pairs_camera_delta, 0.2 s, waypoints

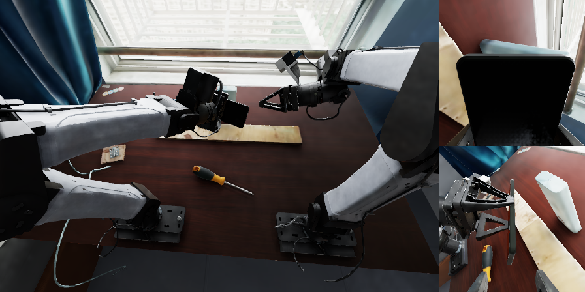R 134 -128 526, -90 8 43, 38 -32 87, 46. L 3 -118 577, 38 -24 89, 26 -90 -35, 73. Camera 568, -4 -53 -84

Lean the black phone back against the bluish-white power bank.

R: grip=-1 | L: position x=+3 y=-15 z=-8 rotation rx=+3.9 ry=+0.6 rz=-1.8 grip=-40
